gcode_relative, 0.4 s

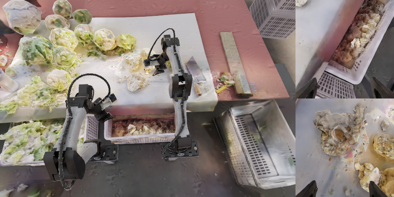R 475 -94 141, 1 55 -84, 92 32 22, 73. L 200 164 135, 22 -40 -89, -87 -50 1, 79. Camera -149 -40 945, 46 -2 -89, -4 -100 0

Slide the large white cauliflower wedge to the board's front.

T1 G91 G1 X3.6 Y19.0 Z-54.8 A-0.8 B2.0 C6.0 S87.8
T2 G91 G1 X0.0 Y0.0 Z0.0 A0.0 B0.0 C0.0 S79.5
